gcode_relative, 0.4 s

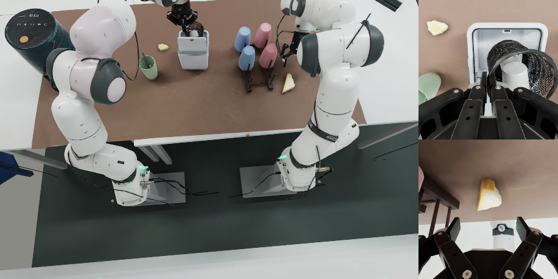R 411 -421 78, -69 16 -71, -23 -97 0, 87. L 568 82 214, 0 0 -100, -9 -100 0, 6. Camera -221 28 1098, 29 -2 -96, -8 -100 -1

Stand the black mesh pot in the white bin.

T1 G91 G1 X0.0 Y0.0 Z0.0 A0.0 B0.0 C0.0 S87.6
T2 G91 G1 X-0.5 Y-3.6 Z-41.8 A0.0 B0.0 C0.0 S0.0
